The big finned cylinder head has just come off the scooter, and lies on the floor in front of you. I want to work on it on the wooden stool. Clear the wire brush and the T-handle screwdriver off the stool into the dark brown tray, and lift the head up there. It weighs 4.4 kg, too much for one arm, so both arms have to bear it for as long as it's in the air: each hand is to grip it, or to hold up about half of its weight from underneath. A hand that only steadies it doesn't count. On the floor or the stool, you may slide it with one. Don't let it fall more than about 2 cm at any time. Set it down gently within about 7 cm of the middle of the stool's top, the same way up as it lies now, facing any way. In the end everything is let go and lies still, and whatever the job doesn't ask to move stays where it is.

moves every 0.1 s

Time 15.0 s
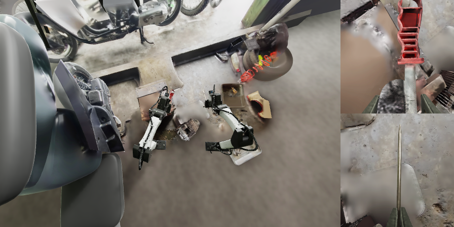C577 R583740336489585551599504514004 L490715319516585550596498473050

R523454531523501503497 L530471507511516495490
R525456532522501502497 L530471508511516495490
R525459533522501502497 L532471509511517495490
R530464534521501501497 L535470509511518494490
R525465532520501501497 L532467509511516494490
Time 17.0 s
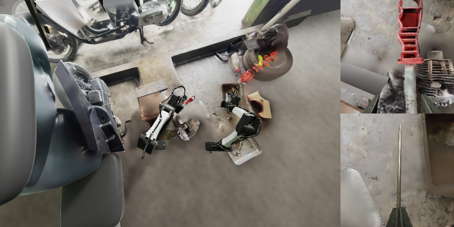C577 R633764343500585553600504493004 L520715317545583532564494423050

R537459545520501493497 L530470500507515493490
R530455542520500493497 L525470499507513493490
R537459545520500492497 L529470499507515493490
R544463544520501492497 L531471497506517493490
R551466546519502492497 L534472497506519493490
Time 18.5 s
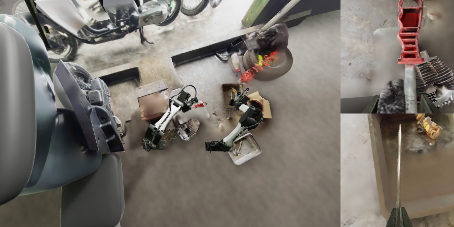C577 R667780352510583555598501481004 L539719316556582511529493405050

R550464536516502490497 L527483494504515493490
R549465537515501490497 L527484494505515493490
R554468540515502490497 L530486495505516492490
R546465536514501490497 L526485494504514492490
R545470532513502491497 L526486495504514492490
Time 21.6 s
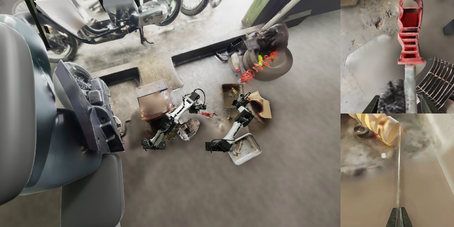C577 R697811365521574564596496473004 L561741312559579484481494402050

R507495503500501497497 L509485498501503495490
R507495503500501497497 L504491499500502497490
R507495503500501497497 L502494501
R507495503500501497497 L500496500
R507495503500501497497
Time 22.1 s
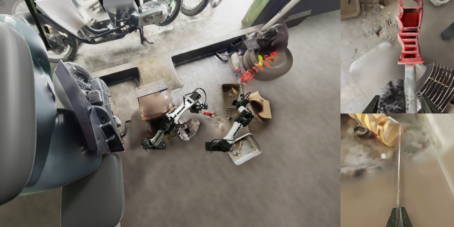C577 R697811365521574564596496473004 L564737312562577483478496402050

R507495502500501497497 L497501499
R507495502500501497497 L498501499
R506495502500501497497 L498501499
R507495502500501497497 L498501499
R506495502500501497497 L498501499
R506495502500501497497 L498501500
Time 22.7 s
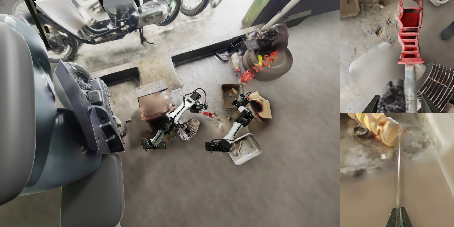C577 R697811365521574564596496473004 L563737312561577483478496403050

R506495502500501497497
R506495502500501497497
R506495502500501497497
R506495502500501497497
R506495502500501497529
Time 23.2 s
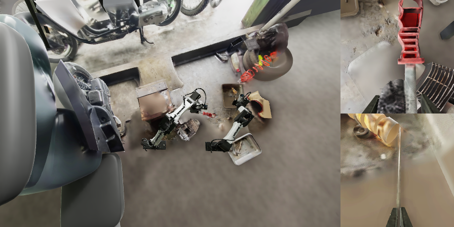C577 R697811365521574564596496473008 L563738311561577482478495403050

R506495502500501497529
R505494503501501497520
R501495503
R502495503
R502495503
R502477503
R502458503
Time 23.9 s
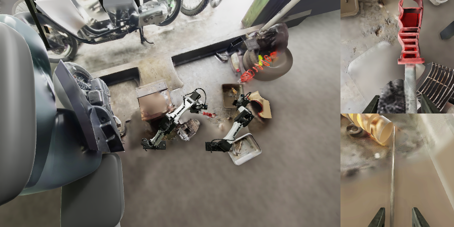C577 R698811364523574563596494472032 L563738311561577482478495403050

R500440501
R501422504502499499500
R508423513505498497534
R514429520508499495534
R506423515509495494518
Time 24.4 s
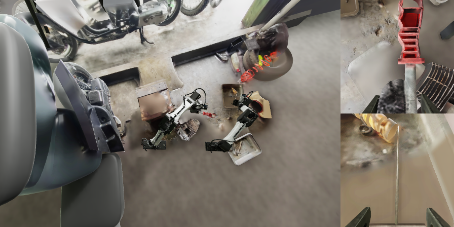C577 R695804359520579558596496473065 L563738311561577482478495403050

R494416506508491496500
R495419508508492496500
R505422521512493494500
R493423515513487495500
R474426499510481497500
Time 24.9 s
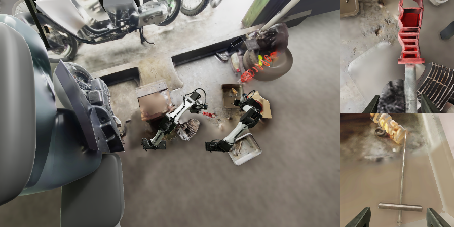C577 R689794354515581556598495481065 L563738311561577482478495403050

R477431500510483497500
R483425507512482496500
R484425508513482495500
R475430498511480497500
R472432494510479498500
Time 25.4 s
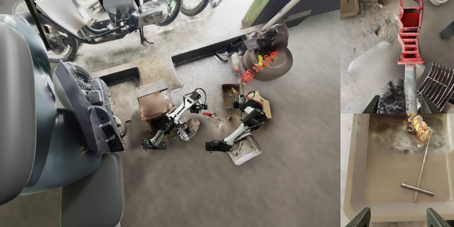C577 R678783347503582557600496501065 L563738311561577482478495403050

R472432494510479498500
R471433493510479499500
R468434491510479499500
R467436490509479500500
R466438488509479500500
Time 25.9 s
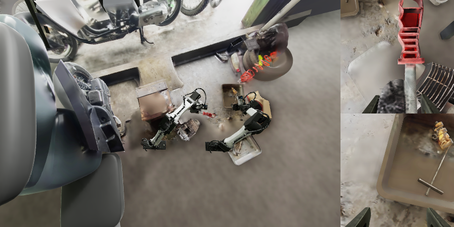C577 R667772339490582556597496524065 L563738311561577482478495403050

R465440487509479500500
R463441485508479501500
R462442485508479501500
R460443484508479502500
R458444482507479502500
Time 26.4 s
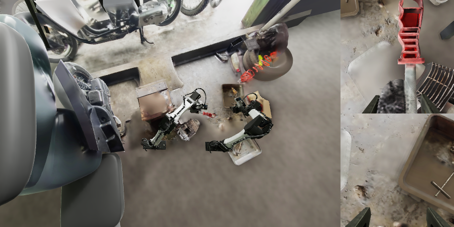C577 R656761331477582552589497545065 L563738311561577482478495403050

R458446481507479502500
R456446481507479503500
R453448481506479503500
R452449480506479504500
R452449478506479504500
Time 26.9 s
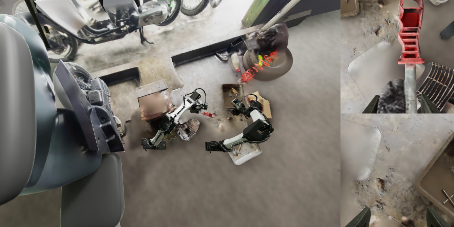C577 R644751322466583544577497564065 L563738311561577482478495403050

R452450477505479504500
R452451476505480505500
R450451475505480505500
R450452474504480505500
R450452472504481506500
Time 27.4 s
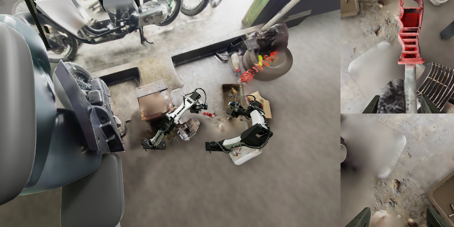C577 R631741314457584533559498581065 L563738311561577482478495403050

R450454472504481506500
R450454472503482506500
R449455472503482506500
R460462478503487506500
R460464479503488506500
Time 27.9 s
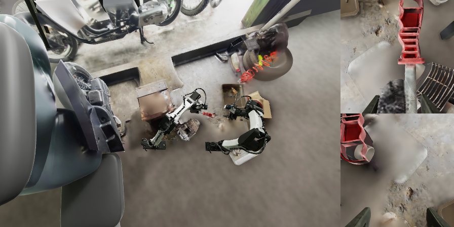C577 R619733306450584522541501591065 L563738311561577482478495403050

R458464478503488505500
R453463478504487505500
R460465480504490505500
R464475484503494505500
R468484489502497505500
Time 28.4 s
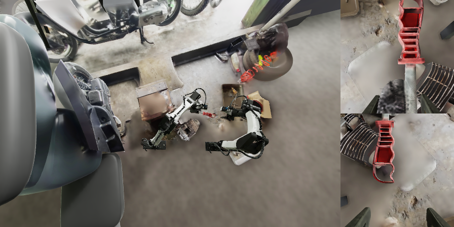C577 R608727301447584514527501596065 L563738311561577482478495403050

R468488492502498505500
R472487496503501505500
R477485500505503504500
R481484502506503504500
R482483502506503504500
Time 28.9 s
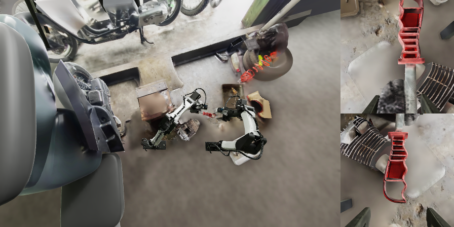C577 R600729299446584508521505598065 L563738311561577482478495403050

R483484502506503504500
R482484502506503505500
R483484502506503505500
R486482502506503505500
R488481501506503505500
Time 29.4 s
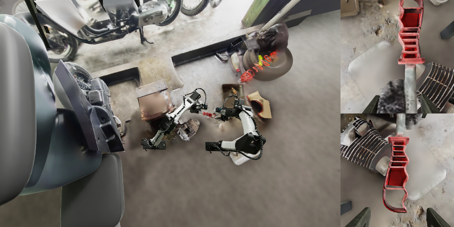C577 R598730300446584507521505598065 L563738311561577482478495403050

R489481501506503505500
R490481501506503505500
R490480501507503505500
R490480500506503505500
R490482500506502504500
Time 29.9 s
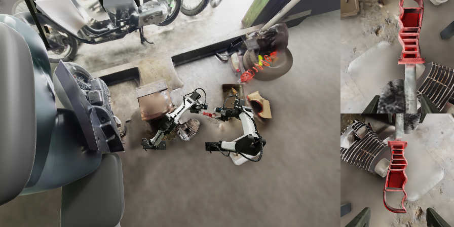C577 R597728300445583511522502597065 L563738311561577482478495403050

R492487501504502504500
R495494500502501503500
R498498500
hold
hold
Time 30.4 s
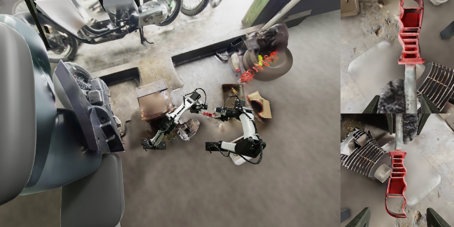C577 R595726300442580513524501597065 L563738311561577482478495403050

hold
hold
R495510501
R490518502
R486522502
R491515505
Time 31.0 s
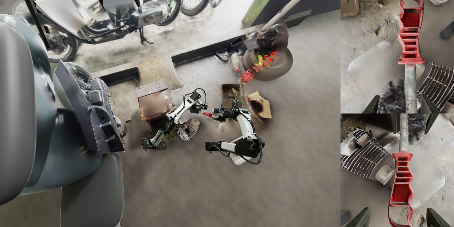C577 R591731299442580512522502597065 L563738311561577482478495403050

R494512507502502499500
R495511508502502499500
R493512505
R494510505
R495509505
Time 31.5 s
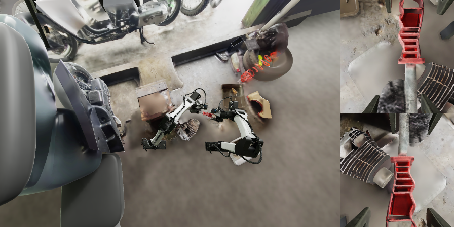C577 R589734299442580513524501597065 L563738311561577482478495403050

R496509505
R496509505
R496510504
R498508504
R499506503
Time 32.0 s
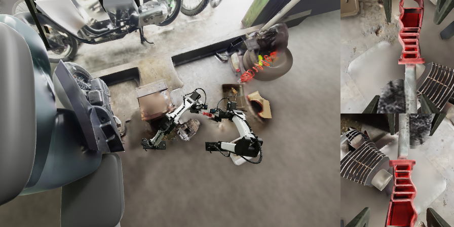C577 R587737300442580514524500597065 L563738311561577482478495403050

R501505503
R501505502499501499460
R501505501499501499460
R501505501499501499460
R501504500498500499468
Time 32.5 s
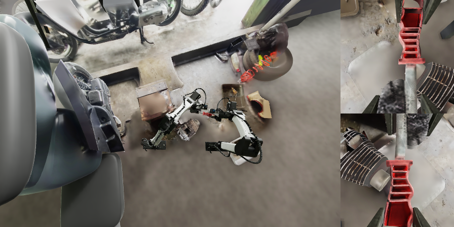C577 R587737301442580515525499597033 L563738311561577482478495403050

R501504500498500498469
R501504500498500498469
R501504500
R501504500
R501503500
R502502499
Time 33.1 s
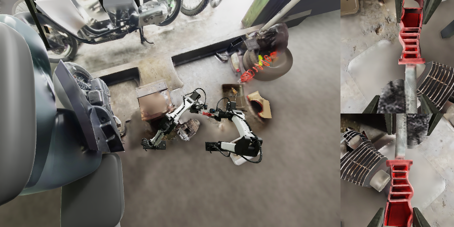C577 R586737301442580515524500597033 L563738312560578483479495402050

R502502499 L502499500
R503501499 L502498500
R503501499 L502498500
R503501499 L502498500
R502501499 L502498500
R502500499 L502498500
R502500499 L502498500
R502500499 L502498500
R502501499 L502499500
R502501499 L502499499
R501501499 L502499500
R501501498 L501499499
R501501498
R501501498
R501501498
R500501498
R500501498
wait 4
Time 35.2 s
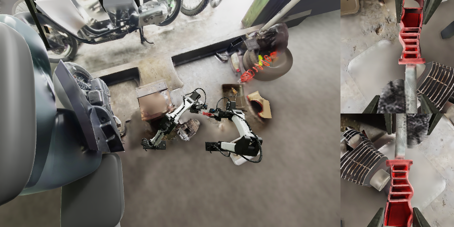C577 R586737301442580514524500597033 L563738312561578483479495402050

L501499500501500499526
L501499500501500500526
L500498500500500500523
R494495504503499505490 L495502498
R492493506505499507490 L494503499499499504500
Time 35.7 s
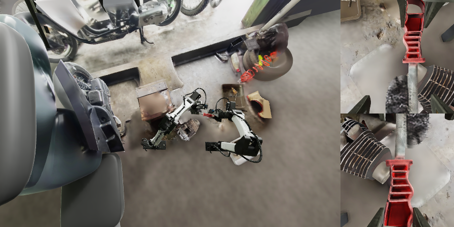C577 R589740299448585511526503597033 L565737312563575483478496403074

R491493506505499507490 L494503499500499504500
R491493506505499507490 L494503499499499504500
R492492508505499506490 L494503499499499503500
R495493508505499505490 L490489500500499503500
R497494505504499503490 L486476503
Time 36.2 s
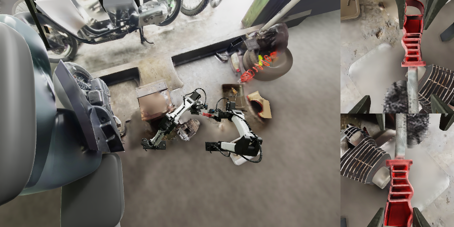C577 R587739300443581513525502597033 L564737311562576482478495403074

R512500501503499501490 L483462505
R528505496 L484449507
R538511503501505499490 L486457508
R539516508499509499490 L488473505
R528516508497508500490 L491489501
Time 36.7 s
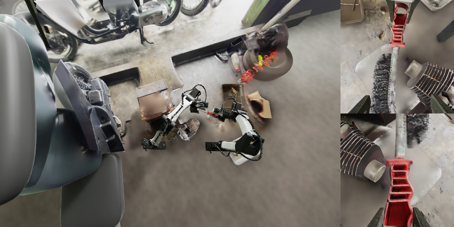C577 R598741302444580520534501594033 L561725312562576483477497403074

R526515518499510499490 L491501494497493502520
R526513527500513499490 L491504490496487501520
R526511531501515499490 L490506488496484501510
R530511535501517498490 L495502494498481500500
R534511537502519498490 L500500497499479498500
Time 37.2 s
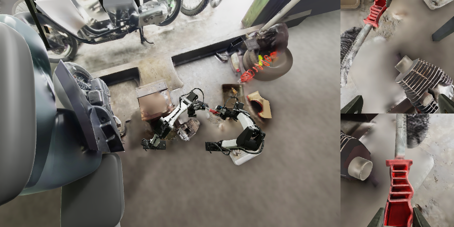C577 R606747309447580527548502588033 L555729306561578484490488401093

R537513537501519498490 L501502496499479498500
R539515536501520497490 L501504496499478498500
R541515537501520497490 L501503498499478498500
R543516537501520496490 L501503498499477498500
R535511529501515496490 L503499503500482497500
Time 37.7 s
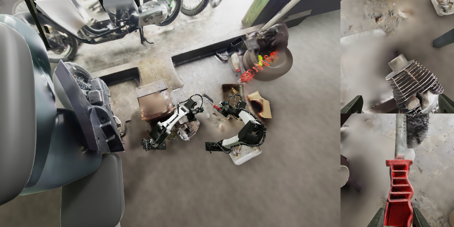C577 R617754320452579538566504575033 L552732299561579493511482402093

R537512528500516495490 L503499503501482497500
R539514528500517495490 L502500503501481497500
R545518532500519494490 L499503498499479498500
R539515526500516494490 L501500501500483498500
R541515527500516494490 L502499502501482497500
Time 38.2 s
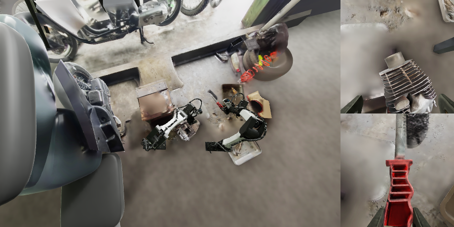C577 R626759328459579545578505562033 L551735294560580500528479406093

R543514529500517494490 L501500502501481497500
R549518532500519494490 L498503498500479497500
R543515526500517494490 L501500501500482497500
R543516525500517494490 L501500503501482497500
R545516527500518494490 L501500503501480497500
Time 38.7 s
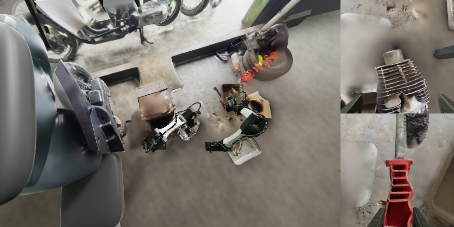C577 R636765334466580550587506550033 L549737290558581506542476412093

R550518532500519494490 L498502498500479497500
R545515526500517493490 L500500501500482497500
R545515525500518493490 L500499502501481496500
R546516526500518493490 L500500503501480496500
R551519530500520493490 L498503498500478497500
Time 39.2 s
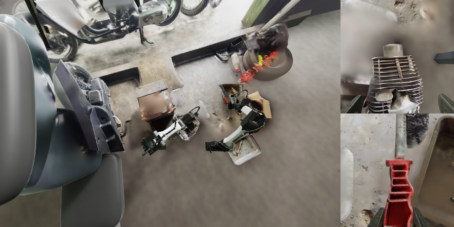C577 R648772344476580555594506533033 L547741284555583513558474423093

R546516525500518493490 L500500502501481496500
R545519522500518494490 L500499503501480496500
R545522523500518494490 L499500503501479496500
R549527526501519493490 L498502499500478496500
R542522520500516493490 L499500501501481496500
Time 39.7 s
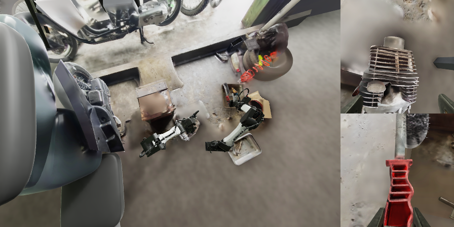C577 R659781351485581557598507517033 L545744279550584518571472435093

R538526517500515493490 L498501501500479496500
R536529517501513493490 L498501500500477496500
R536531518502512492490 L497502499500477497500
R531538512501511492490 L496504497500475497500
R527541508501509492490 L494505497500473497500
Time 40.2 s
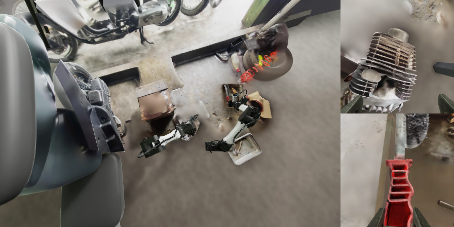C577 R664794355490582557599508507033 L544747274545586524582471451093

R525536509502508492490 L493505497500474497500
R523537509502506492490 L493505497499474497500
R523538510502506491490 L492505498499473497500
R521539506501506492490 L491506498499474498500
R517532500499506493490 L488510493498471499500
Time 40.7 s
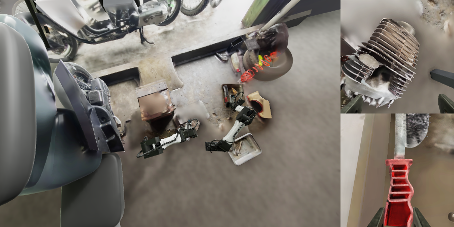C577 R666808356492581558600506505033 L543749268540587529591468473093

R515518500499505494490 L485513490497469500500
R514506504500504493490 L481517486496466502500
R514504504500504493490 L478521486495465503500
R514504504500504493490 L476524487495464504500
R515504504500504493490 L476525488495463505500
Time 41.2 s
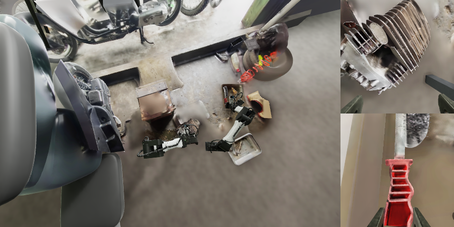C577 R667810356494581558600505504033 L540753258530590532594467505093

R514504504500503494490 L476525488496463505500
R510504502500503495490 L478523488496463504500
R505504500500502497490 L482524493498467503500
R502504498 L487524499500472502500
R500503497 L490523504502477501500
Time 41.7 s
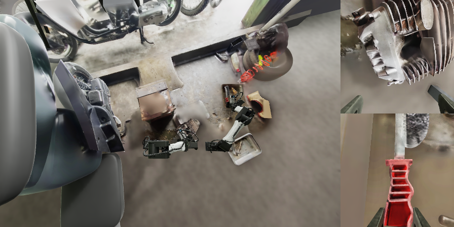C577 R671810358500580559600499501033 L534762251516594530589473538093

R498503497 L493516507503484501500
R497503497 L495514509504489500500
R497503497 L497514511505492500500
R498503496 L496516511505493500500
R497503497 L495517512505494501500
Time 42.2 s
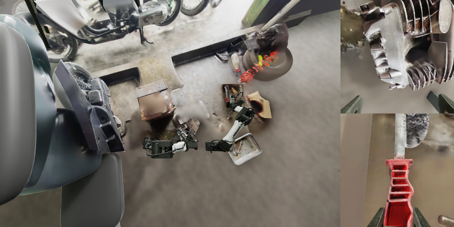C577 R671811358500580559600499501033 L534766251514594530585473545093

R497503497 L493517511505494501500
R497503497 L493517511505495501500
R498503497 L491518512505495501500
R497503497 L492515512505495501500
R497503497 L492512512505495502500
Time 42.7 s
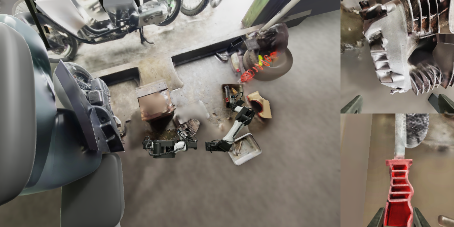C577 R671811358500580560600499501033 L533769251514594530585473546093

R497503497 L493509511505495502500
R497503497 L492509511505495502500
R497503497 L492508511505495502500
R497503496 L492508511505495502500
R498503497 L492507510505496502500
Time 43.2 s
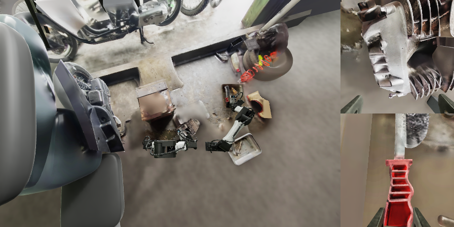C577 R671811358500580560600499501033 L533770252513594533583472547093

R497503497 L494504507504497502500
R497503497 L497501504
R497503497 L499500502
R498503496
R497503497
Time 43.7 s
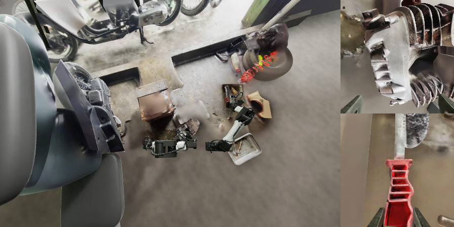C577 R671811358500580560600499501033 L532771254511593536583471548093

R497503497
R497503497
R498503497
R497503497
R497503497
R497503497
R498503497
R498502497
R498503497
R497503497
R497502497
R498502498
R498502498
R498502498499500501516
R498502498499500501516
R499502498499500501514
hold
R501499501
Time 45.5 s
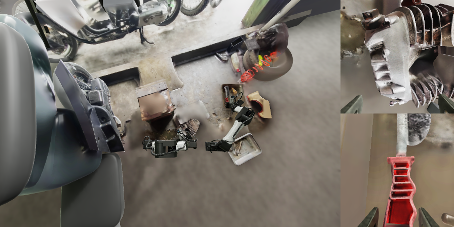C577 R670811357499581559600500501047 L532771254511593536583471548093

R501499502
R501479502
R501459502
R499440499
R500423501500501501500
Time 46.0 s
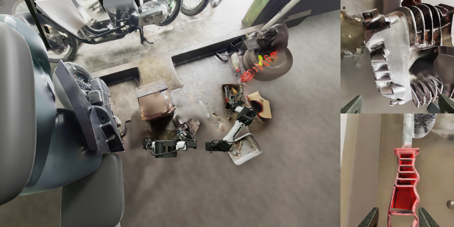C577 R666808352496584554600504501047 L532771254511593536583471548093

R507429510503501498540
R500426509505502501540
R487427497504504506529
R474439487502504511508
R474445491503505511500
